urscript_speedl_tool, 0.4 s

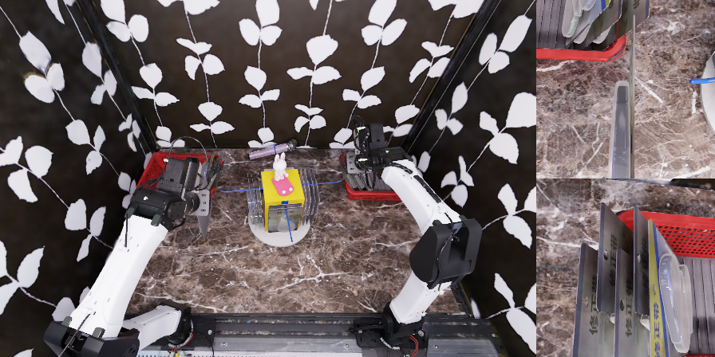R 310 649 601, 11 74 66, 99 -14 0, 19. L -193 613 416, 1 80 60, 100 1 -3, 3. Camera 874, 1 78 63, 100 -1 0

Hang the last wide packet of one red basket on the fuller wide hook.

speedl(in_tool([0.003, 0.022, 0.051, -0.03, 0.02, 0.00]), a=5) # right
rq_move(202) # right
speedl(in_tool([-0.028, 0.064, 0.063, 0.06, 0.03, -0.08]), a=5) # left
rq_move(255) # left
